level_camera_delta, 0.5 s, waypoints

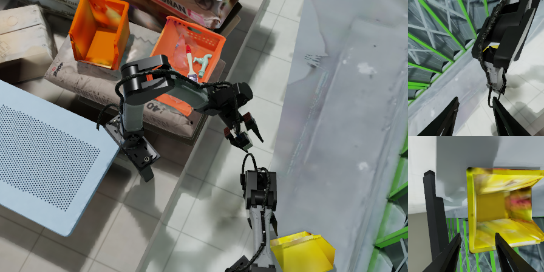R 248 1629 216, 40 51 -76, 91 -18 36, 56. L 157 1261 456, 61 56 -56, -79 42 -44, 57. Camera 1429, 0 93 36, 100 0 0

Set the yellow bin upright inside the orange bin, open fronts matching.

R500493491494501500499 L509492500504502495499
